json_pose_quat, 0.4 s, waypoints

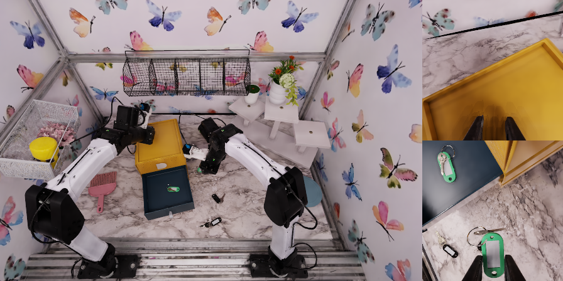R 309 -44 171, 5 31 -95, 95 -31 -5, 21. L 448 186 237, 70 -18 -69, -25 -97 -1, 21. Camera -117 -62 893, 62 0 -78, 0 -100 0
{"right": {"position": [0.309, -0.044, 0.171], "rotation": [0.113, -0.801, -0.577, -0.111], "gripper": 0.021}, "left": {"position": [0.448, 0.186, 0.237], "rotation": [0.047, 0.913, -0.119, 0.388], "gripper": 0.021}}

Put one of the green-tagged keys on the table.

{"right": {"position": [0.329, -0.064, 0.131], "rotation": [0.075, -0.892, -0.420, -0.146], "gripper": 0.019}, "left": {"position": [0.436, 0.190, 0.211], "rotation": [0.042, 0.931, -0.121, 0.343], "gripper": 0.020}}
